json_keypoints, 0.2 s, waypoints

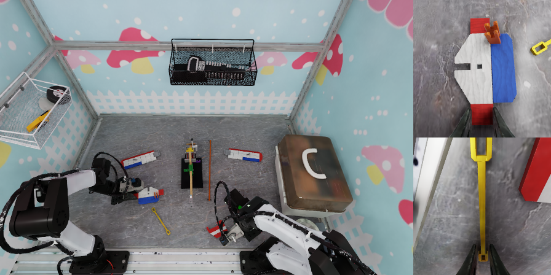R 114 -235 15, 6 -7 -100, 84 54 2, 16. L 252 234 14, 11 -57 -82, -99 -17 -1, 25. Camera -117 -75 883, 63 -1 -78, 0 -100 1
{"right": {"points": [106.2, -226.5, 134.8, 98.2, -244.4, 15.0, 128.8, -224.9, 15.6]}, "left": {"points": [239.3, 302.3, 112.1, 229.7, 230.5, 13.8, 274.1, 238.1, 14.2]}}

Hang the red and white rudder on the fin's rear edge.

{"right": {"points": [106.1, -224.4, 144.4, 97.7, -242.9, 24.6, 129.2, -222.8, 25.1]}, "left": {"points": [239.2, 302.3, 112.2, 235.6, 231.5, 13.9, 268.5, 237.2, 14.3]}}
